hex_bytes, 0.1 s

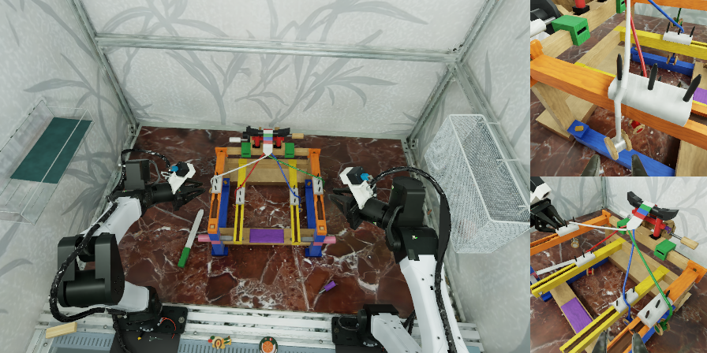R 178 670 410, -68 37 63, 68 0 73, 16. L -193 796 512, 84 37 40, 43 1 -90, 21. Camera 967, 0 82 57, 100 0 0

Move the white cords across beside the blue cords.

800800800800800800D4B80080884E800800800C31
